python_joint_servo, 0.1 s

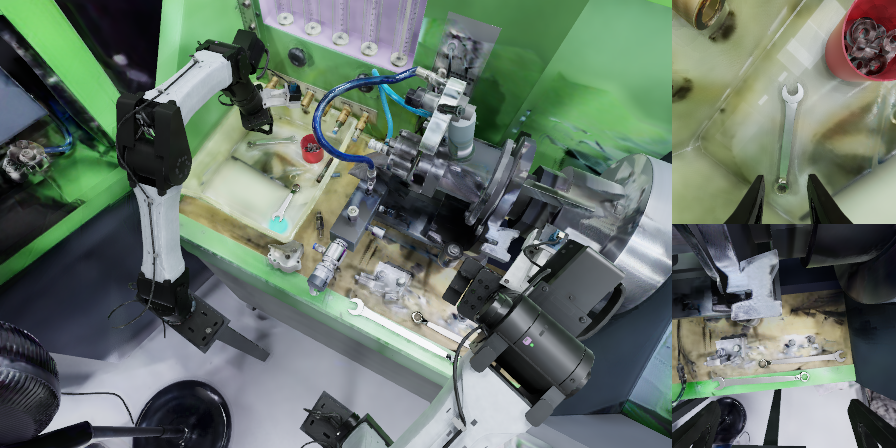R joints -12 78 98 -83 -6 -12, 283 -270 307, 48 2 -88, 2 -100 -1, 95. L joints 17 127 109 -62 9 58, 459 339 79, 21 -10 -97, -67 -74 -7, 33. Camera 45 -152 853, 34 23 -91, 56 -83 0
right.servo_j([-0.205, 1.355, 1.707, -1.441, -0.113, -0.203])
right.gripper.move(0.095)
left.servo_j([0.290, 2.209, 1.897, -1.082, 0.157, 1.010])
left.gripper.move(0.033)

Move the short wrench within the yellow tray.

left.servo_j([0.310, 2.259, 1.880, -1.026, 0.211, 1.130])
